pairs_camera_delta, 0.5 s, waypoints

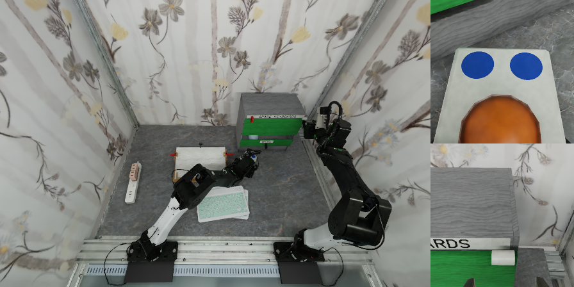R 438 -98 816, -4 -60 80, 100 -3 3, 41. L 177 118 997, 39 -21 90, 88 39 -29, 75. Camera 878, 2 -63 -78

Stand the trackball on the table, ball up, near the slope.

R: position x=+2 y=-1 z=+1 rotation rx=+0.2 ry=-0.1 rz=+0.5 grip=-1 | L: position x=+0 y=+0 z=+0 rotation rx=-0.1 ry=+0.1 rz=-0.7 grip=-42
